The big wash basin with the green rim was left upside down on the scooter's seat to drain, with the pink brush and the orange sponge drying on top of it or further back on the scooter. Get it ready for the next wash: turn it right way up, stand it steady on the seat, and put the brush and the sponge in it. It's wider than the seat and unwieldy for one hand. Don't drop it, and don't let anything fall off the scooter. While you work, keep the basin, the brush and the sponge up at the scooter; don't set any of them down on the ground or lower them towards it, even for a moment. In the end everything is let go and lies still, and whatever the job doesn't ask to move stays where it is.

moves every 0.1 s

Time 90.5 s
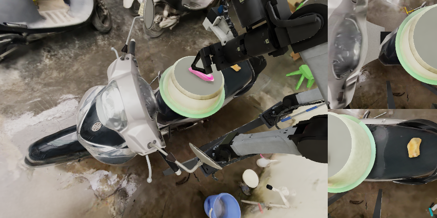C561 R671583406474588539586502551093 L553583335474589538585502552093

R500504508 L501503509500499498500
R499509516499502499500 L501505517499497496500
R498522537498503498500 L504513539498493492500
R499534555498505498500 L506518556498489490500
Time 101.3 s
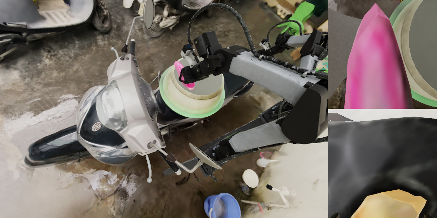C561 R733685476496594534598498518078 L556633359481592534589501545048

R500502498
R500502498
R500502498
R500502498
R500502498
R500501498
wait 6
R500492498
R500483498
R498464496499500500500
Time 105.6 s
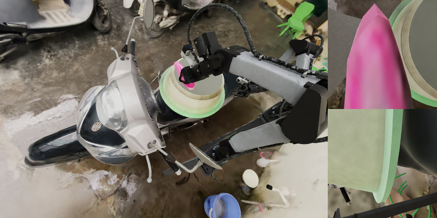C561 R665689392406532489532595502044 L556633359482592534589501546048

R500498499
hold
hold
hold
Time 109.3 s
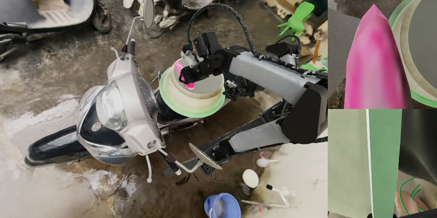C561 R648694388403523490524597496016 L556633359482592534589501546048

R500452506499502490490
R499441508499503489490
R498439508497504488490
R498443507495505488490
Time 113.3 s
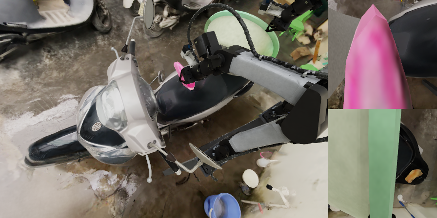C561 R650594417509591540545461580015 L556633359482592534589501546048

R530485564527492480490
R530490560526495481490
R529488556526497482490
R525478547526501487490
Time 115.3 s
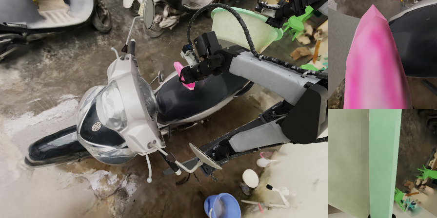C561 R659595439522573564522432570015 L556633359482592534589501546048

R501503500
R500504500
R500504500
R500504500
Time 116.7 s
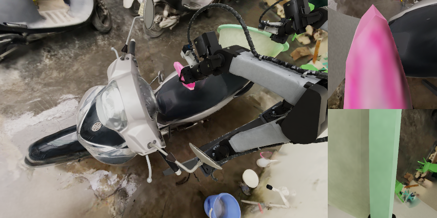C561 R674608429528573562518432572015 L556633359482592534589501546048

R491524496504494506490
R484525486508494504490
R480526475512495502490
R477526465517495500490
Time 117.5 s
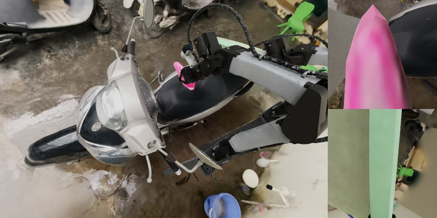C561 R666626410524555580503417556015 L556633359482592534589501546048

R491533470522503501490
R494535471523504500490
R498538471524506498490
R504539471524506497490
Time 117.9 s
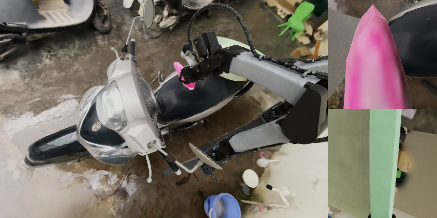C561 R658638401522540589501409541015 L556633359482592534589501546048

R510539471524506495490
R515537472523505495490
R517535474521504494490
R522528477518503493490
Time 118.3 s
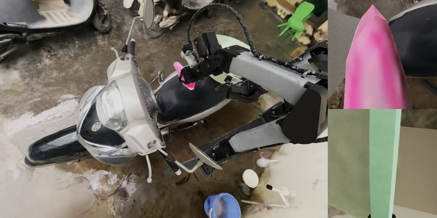C561 R654651393525523594502403523015 L556633359482592534589501546048

R525524479515502493490
R527522480513502492490
R528521481510502492490
R530518484508503493490
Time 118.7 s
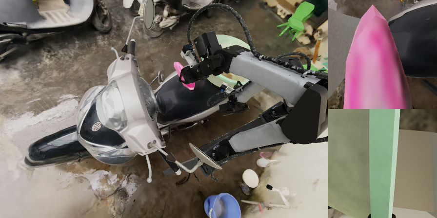C561 R652660389523511597497401512015 L556633359482592534589501546048

R530514486506505495490
R530509489504507497490
R530506491503508498490
R530503493502508498490
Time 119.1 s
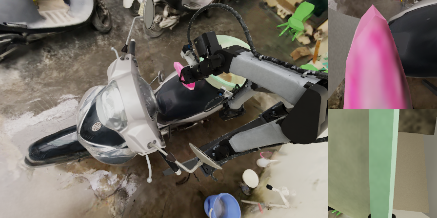C561 R652665387521506598495400507015 L556633359482592534589501546048

R530502493501508498490
R530501494501508497490
R530501494501508497490
R530501494501508497490
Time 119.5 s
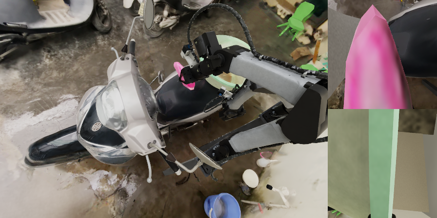C561 R652665387520505598495400506015 L556633359482592534589501546048

R530501494501508497490
R529500494501508497490
R526499496500508497490
R523499498500509498490
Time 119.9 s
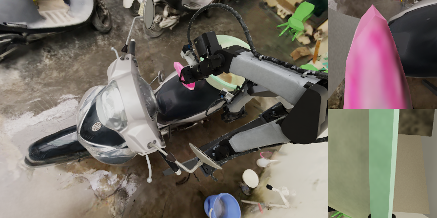C561 R654666385518504598496400504015 L556633359482592534589501546048

R518498499499509497490
R516498499499509497490
R516498499499509497490
R515498499499509497490
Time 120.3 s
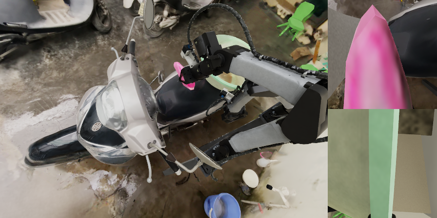C561 R655665385518503598498400504015 L556633359482592534589501546048

R515499499499508496490
R514499499498508496490
R514499499498508496490
R513499499498508495490
R512498500498507496490
R511497502498507496490
R509494505497506496514
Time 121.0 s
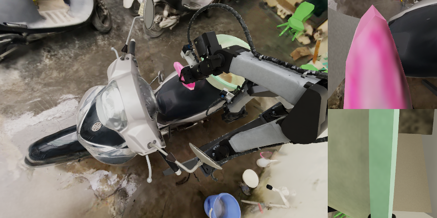C561 R655665385519504598499400504016 L556633359482592534589501546048

R506491508496506497509
R502487510495504497525
R490483509495498492516
R482483505493493488525
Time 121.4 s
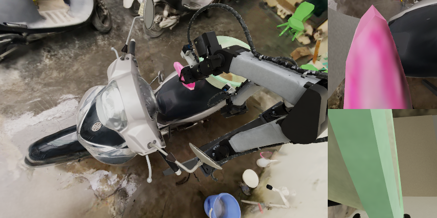C561 R659664389530510595512401506045 L556633359482592534589501546048

R480484502492491486516
R480484491486489487511
R480486480482489488500
R482471484477490490500
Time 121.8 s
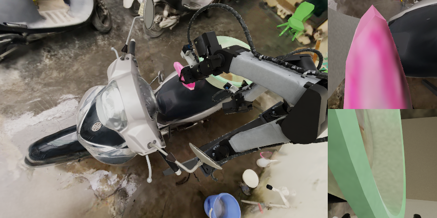C561 R656661386526523594516403520059 L556633359482592534589501546048

R484458492474489490500
R492437506472489490500
R497425516471488488500
R501425522471487485500 L502496508500501499500
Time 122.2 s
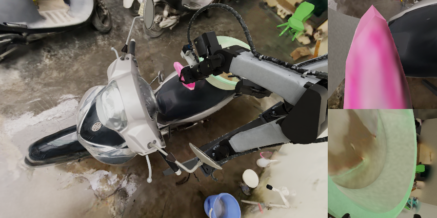C561 R652642389520552583532416544059 L556633359482592534589501546048

R504430523471486483500 L505493516500502499500
R507448530471492483505 L512485536501504499500
R512465536471498485505 L519480554502505498500
R520483544472503490507 L529482566502506496500
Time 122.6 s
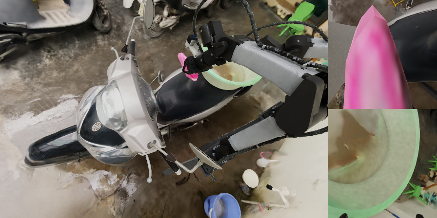C561 R653625403523572566541432560064 L560627371484591538592500540048

R524494548473506495505 L534486567501505495500
R530502551475507500506 L541493564500504495500
R531505554478507504500 L546499561500504495500
R536509553481505508505 L552506557499504495500
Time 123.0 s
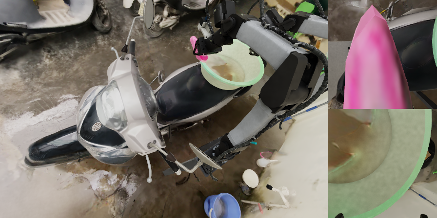C561 R664626424528587541564451560072 L574622394491590543595495531048

R539513552484504510500 L554510554499504495500
R542515547488502510505 L556515550499503495500
R541517545491501511500 L557518546499503495500
R544519542495499511505 L560523541499503495500
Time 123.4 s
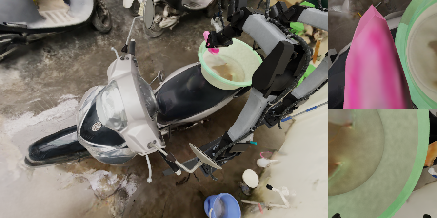C561 R681634441520595525583470548077 L594625411499590544597490523048

R547520543498499511500 L563527538499503496500
R551522540500498511500 L566532533499503496500
R553523539502498510500 L568535531499503496500
R555525534504497509505 L569538526500502496500
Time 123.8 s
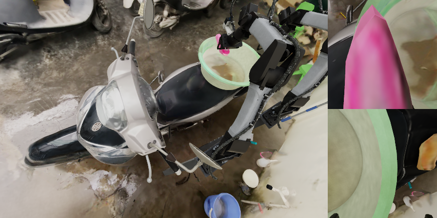C561 R702644452508597521594485532081 L616633421506590543598486516048

R556526531506497508505 L568539524501502496500
R558527527507496507505 L557544520501501496500
R559527526508496507500 L548548520502500497500
R556526522509495505500 L529559520502499498500
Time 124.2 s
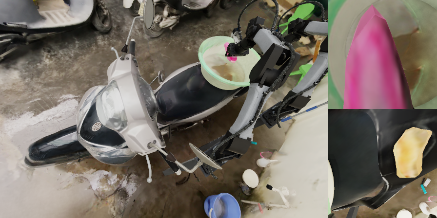C561 R724656458499597525599497517086 L636647424511590542598483511048

R551524519509494503500 L518567520502498499500
R533515515508491500500 L509572521503497499500
R519507514507488498500 L507577519502497500500
R503498513505486496500 L507577516
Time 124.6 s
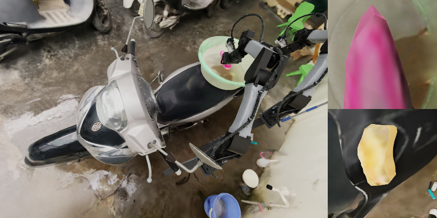C561 R738663459495595530600503508086 L640664428511590542598482512048

R496494512504485495500 L506574514
R495495510502485494500 L506556512503498500500
R495496507501486494500 L508537512505499499500
R495497506501486493500 L508520512506499499500
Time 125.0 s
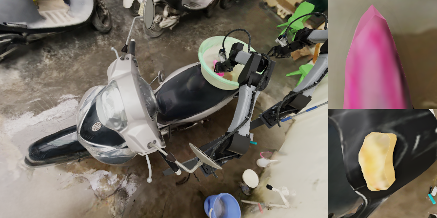C561 R739662461493594533599503510086 L640684429510591540598483513048

R495498504500486494500 L507514510505499499500
R495499503500487494500 L505514506503499500500
R496499503500489495500 L502516503
R498501499499492496500 L501516502500499501521
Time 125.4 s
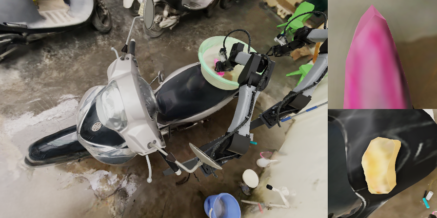C561 R737662463493594534599501517086 L641684431511589544597482513048

R501501498499495497500 L501515501500499501521
R502501497499497497500 L501514501500499501512
R502501497 L501515500
R501501498 L502514499
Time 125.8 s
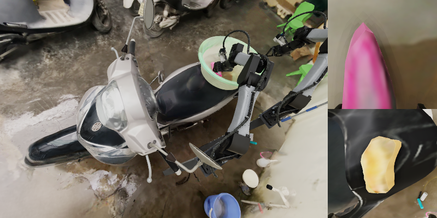C561 R737662463495594533598498522086 L641686432510589544598482513068

R500501498 L501510498
L501504499
hold
L499498502
L499498501
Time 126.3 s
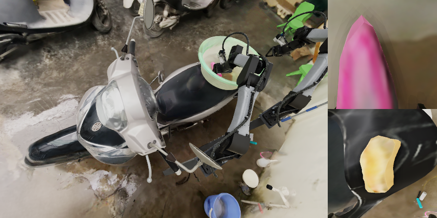C561 R738662463495594533597497522086 L642688431510589544598483513068

hold
hold
hold
hold
hold
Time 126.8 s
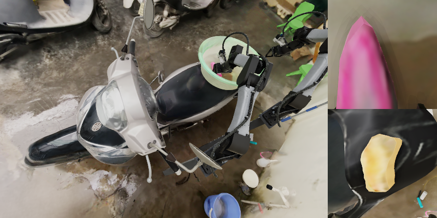C561 R737662462495594532598498522086 L642688431510589544598483513068

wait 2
R499508505499503501500 L498486498
R499518509497506502500 L497473496
R498536517494511504500 L494447492
R497551524492515505500 L492421489
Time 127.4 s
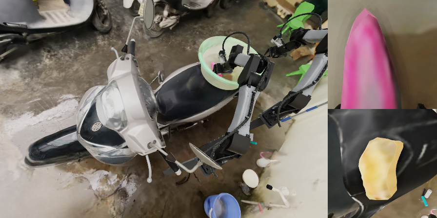C561 R737666464495595531598500518086 L641688429509591541598484514068

R497552522493514504500 L493400491
R497547516493513503500 L493392492504501499500
R499534511496509502500 L481411478
R502525512499506500500 L470432463
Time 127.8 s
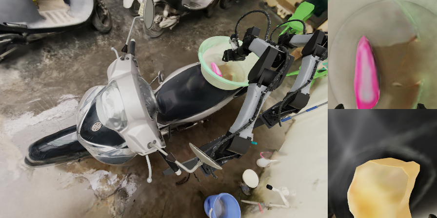C561 R735685470494597523600505505086 L639654427511587547597481513068

R503516509500503500500 L451460443495501501500
R503512509 L441474433496501500500
R502507508 L438480431
R502503507 L443475440503503499500
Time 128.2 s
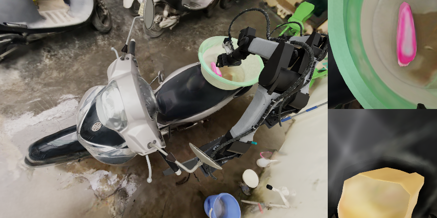C561 R735688471494597522600506503086 L619649404507592539597485518068

R502502506 L461474460506505498500
R501501506 L476477473507506498500
R501501506502500499495 L492485488506506498500
R501502506502500499495 L500492493503506498500
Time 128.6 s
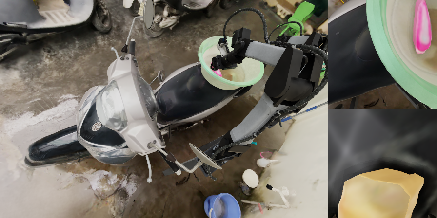C561 R735688471494597523600505503083 L609644395507590543597484518068

R502501505502500499495 L504494497502505498500
R502502504501500499495 L504493498502504498500
R501502502500500499495 L504493498502504499500
R501502501500500500495 L504494497502503499500
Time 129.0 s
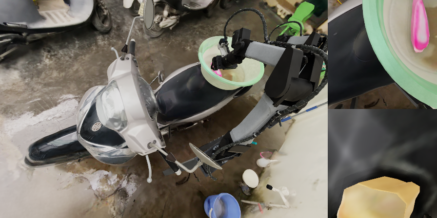C561 R735688473495597524600505504077 L610643395509590543597483515068

R500503499500500500495 L503494497502503499500
R500503498499500500495 L502494498
R500502498499501500495 L501495500
R501503498499501500495
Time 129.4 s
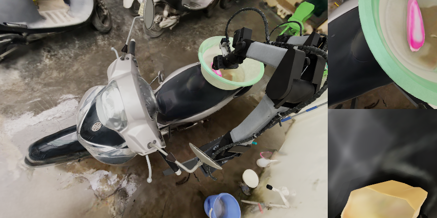C561 R735688473495597525600505503070 L610642395511589544598482513068

R500502498499500500495
R500503497499500500495
R500503497499500500495
R499503497499500500495
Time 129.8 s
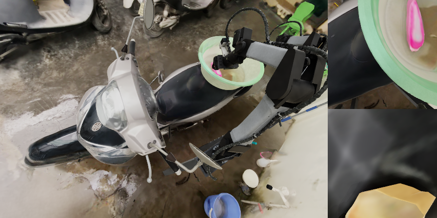C561 R735688473495597525600504503063 L610642395511589544598482512068

R499503496499500501495
R499503496499500501495
R499503496499500501495
R499503496499500500495
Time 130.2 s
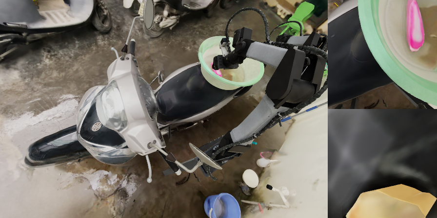C561 R736688473495597525600504503058 L610642395511589544598482512068

R499503496499500500495
R499503496499500501495
R499503496498500501495
R499503495498500501495
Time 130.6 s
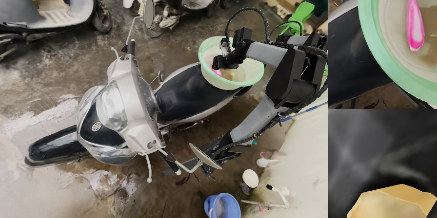C561 R736688473496597525600504503054 L610642395511589544598482512068

R499503495498500501495
R499503495498500501495
R499503495498500501508
R499503495
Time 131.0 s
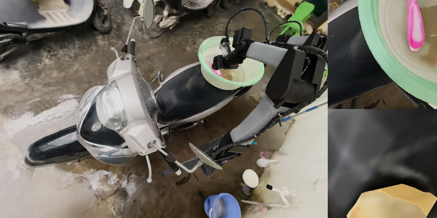C561 R736688474496597525600504503053 L610642395511589544598482512068

R499503495
R498503496
R499503496
R499503496
R498503496
R498503496
R499503496
R499495496
R499487496
R498462497
R499438497
R499413500
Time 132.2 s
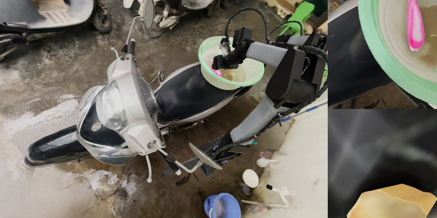C561 R734687468493598517600507503053 L610642395511589544598482512068

R502389510506500498500
R489381517509499497500
R473387514508498496500
R445409504503496497500
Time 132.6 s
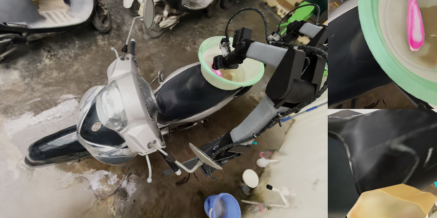C561 R733664471494598519600505503053 L610642395511589544598482512068

R424429496500495497500
R416442488498495497500
R418448483499496496500
R426454476501497495500
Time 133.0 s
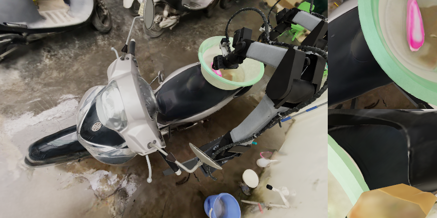C561 R702653466494599510599504514053 L610642395511589544598482512068

R431459473503498494500
R435467469504499494500
R435474470507498494500
R440486468508498494500
